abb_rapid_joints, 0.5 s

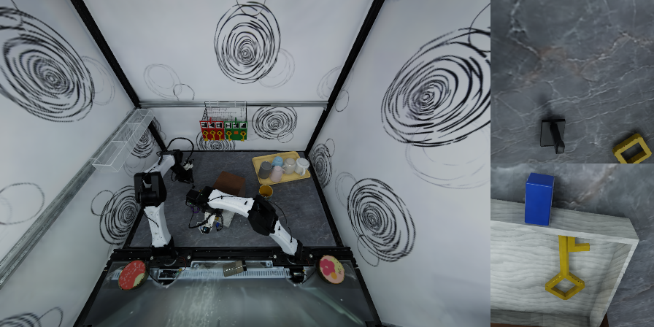R joints 66 128 114 -73 12 -99, 206 93 92, 20 -4 -98, 24 97 1, 30. L joints 4 126 103 -68 15 6, 420 290 63, 0 -26 -96, -3 -96 26, 22. Camera -121 -57 892, 64 -1 -77, -1 -100 1
T_ROB_R: MoveAbsJ [66.4,128.4,113.9,-73.3,11.8,-99.1], vmax, fine, tool0;
T_ROB_R: g_MoveTo 29.7;
T_ROB_L: MoveAbsJ [4.0,126.1,102.6,-68.5,15.3,6.3], vmax, fine, tool0;
T_ROB_L: g_MoveTo 22.3;

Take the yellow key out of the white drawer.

T_ROB_R: g_MoveTo 29.6;
T_ROB_L: MoveAbsJ [-3.1,123.5,103.4,-70.0,-0.3,-3.2], vmax, fine, tool0;
T_ROB_L: g_MoveTo 22.2;
